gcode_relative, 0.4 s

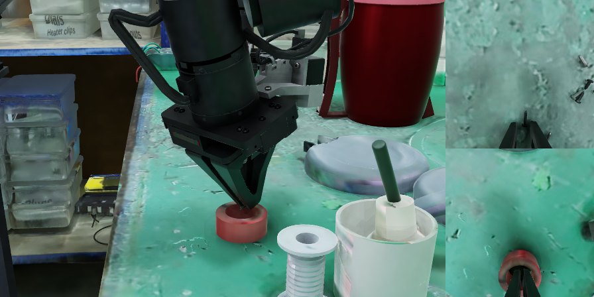R 458 -244 38, 23 20 -95, 67 -75 0, 5. L 464 81 14, -1 -30 -95, -100 2 1, 16. Camera 420 -713 256, 3 94 -35, 100 -4 -1

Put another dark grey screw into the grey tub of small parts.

T1 G91 G1 X0.0 Y0.0 Z0.0 A0.0 B0.0 C0.0 S15.9
T2 G91 G1 X1.2 Y-0.5 Z1.7 A-0.2 B-0.1 C0.0 S3.1
